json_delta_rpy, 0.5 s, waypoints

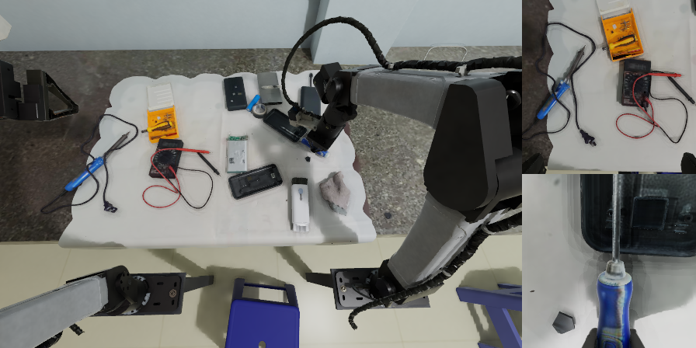R 374 -179 24, 4 7 -100, 78 -63 -1, 21. L 276 330 307, 48 1 -88, 0 -100 -1, 93. Camera 42 -6 552, 42 -1 -91, -2 -100 0

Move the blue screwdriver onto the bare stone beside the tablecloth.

{"right": {"position": {"x": -30.8, "y": -114.1, "z": 44.7}, "rotation": {"roll": 0.2, "pitch": -0.7, "yaw": -12.7}, "grip": 0.16}}
